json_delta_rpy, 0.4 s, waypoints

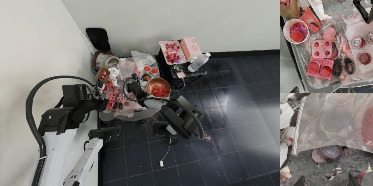R 386 26 50, 80 34 -50, 24 -94 -26, 53. L 233 193 169, 40 -17 -90, -37 -93 1, 60. Camera 112 2 654, 28 -8 -96, -11 -99 5

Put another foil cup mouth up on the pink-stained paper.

{"right": {"position": {"x": 16.8, "y": 2.8, "z": -9.0}, "rotation": {"roll": 0.9, "pitch": -0.6, "yaw": -1.5}}, "left": {"position": {"x": 0.3, "y": 13.2, "z": 21.2}, "rotation": {"roll": -0.8, "pitch": -2.9, "yaw": 0.8}}}
